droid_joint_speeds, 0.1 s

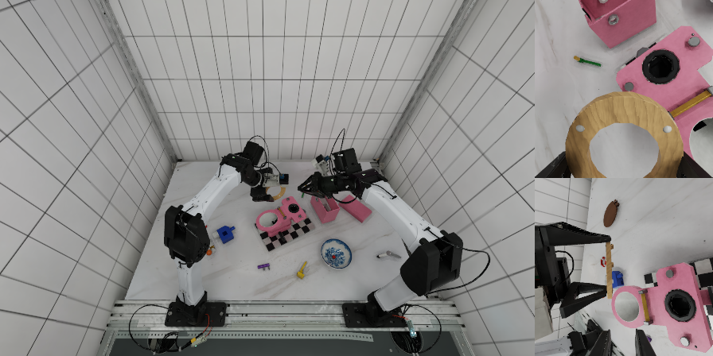R joints 20 92 85 -42 -38 33, 356 -67 256, 27 75 -60, 15 -65 -75, 21. L joints -25 110 107 -60 24 68, 387 44 206, 18 -54 -82, -96 8 -27, 79. Camera -119 57 882, 64 1 -76, 0 -100 0

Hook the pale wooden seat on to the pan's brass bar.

[0.00, 0.02, 0.02, -0.01, -0.04, -0.03, 0.76, -0.02, 0.00, 0.06, 0.00, 0.08, 0.02, 0.60]
